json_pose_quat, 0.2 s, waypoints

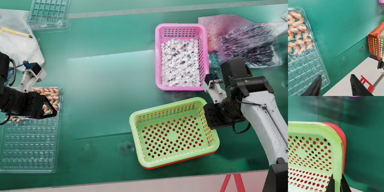R 323 -218 85, -4 24 -97, 26 -94 -24, 10. L 335 243 117, 0 -53 -85, -17 -84 52, 50. Camera 52 -31 1037, 34 1 -94, 2 -100 0
{"right": {"position": [0.323, -0.218, 0.085], "rotation": [0.120, -0.984, -0.131, 0.006], "gripper": 0.010}, "left": {"position": [0.335, 0.243, 0.117], "rotation": [0.274, 0.958, -0.085, 0.022], "gripper": 0.050}}

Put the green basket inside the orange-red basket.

{"right": {"position": [0.321, -0.219, 0.081], "rotation": [0.118, -0.985, -0.126, 0.008], "gripper": 0.000}, "left": {"rotation": [0.273, 0.958, -0.085, 0.022]}}
